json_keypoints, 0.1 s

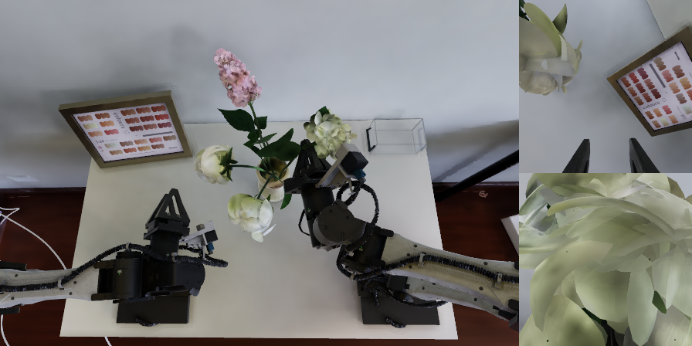R 249 -66 317, 99 17 2, 14 -79 -59, 0. L 174 220 225, 99 -1 -11, -8 60 -80, 36. Camera -4 -2 910, 32 4 -95, 0 -100 -4
{"right": {"points": [131.1, -85.9, 314.8, 248.0, -57.9, 322.7, 250.9, -73.8, 310.9]}, "left": {"points": [54.4, 221.4, 238.8, 171.3, 237.1, 203.3, 176.0, 203.9, 247.6]}}

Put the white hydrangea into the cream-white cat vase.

{"right": {"points": [125.1, -87.7, 280.7, 241.5, -60.7, 295.8, 244.9, -75.5, 282.9]}, "left": {"points": [54.4, 221.3, 238.9, 171.3, 237.4, 203.2, 176.1, 203.8, 248.2]}}
